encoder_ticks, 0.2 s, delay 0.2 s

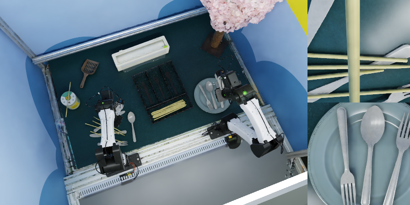R joints 7 47 58 -78 3 7, 164 -293 189, 39 0 -92, 0 -100 0, 22. L joints -9 81 62 -74 -3 34, 212 280 107, -7 7 -100, -69 -72 0, 4. Camera -124 168 1364, 28 -10 -95, -33 -94 0
2130,2585,2703,1160,2082,2123,22,1949,2974,2750,1201,2018,2439,4

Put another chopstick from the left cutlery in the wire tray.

2130,2585,2703,1160,2082,2123,23,1823,2995,2775,1204,2028,2365,0
